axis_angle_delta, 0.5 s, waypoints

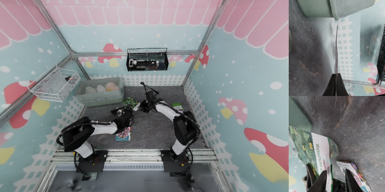R 345 -39 120, 22 64 -74, -53 -55 -64, 30. L 358 55 127, 97 -2 -24, 23 -14 96, 3. Camera -53 -77 797, 62 0 -78, -1 -100 0

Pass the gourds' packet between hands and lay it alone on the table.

right position: -0.7 -3.6 3.2; rotation: -0.92 -0.14 0.38 2.4; gripper: 3.0
left position: -1.9 4.2 1.3; rotation: 0.76 0.49 -0.42 11.1; gripper: 0.0
